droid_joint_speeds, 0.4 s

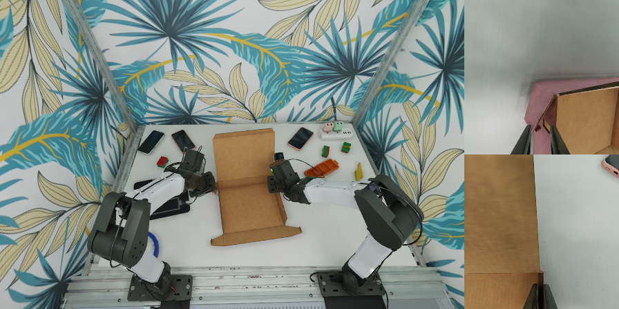R joints 36 97 50 -1 20 21, 372 -110 65, 69 8 -72, 12 -99 0, 5. L joints -19 90 53 -25 14 -35, 330 150 78, 34 -37 -86, 15 -89 44, 18. Camera -128 65 859, 62 0 -78, -2 -100 -2

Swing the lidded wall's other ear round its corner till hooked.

[0.00, 0.00, 0.00, 0.00, 0.00, 0.00, 1.00, -0.35, -0.05, -0.14, 0.42, -0.71, 0.57, 0.47]
